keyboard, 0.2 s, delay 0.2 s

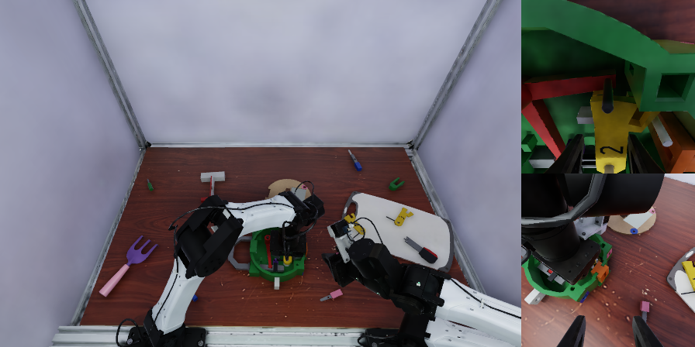R 176 716 342, -40 63 67, 87 2 50, 40. L 64 834 393, -1 100 -4, 100 0 -6, 43. Camera 862, -1 75 66, 100 2 0

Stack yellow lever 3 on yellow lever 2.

R> d14 w12 k1 e4 x1 L> r8
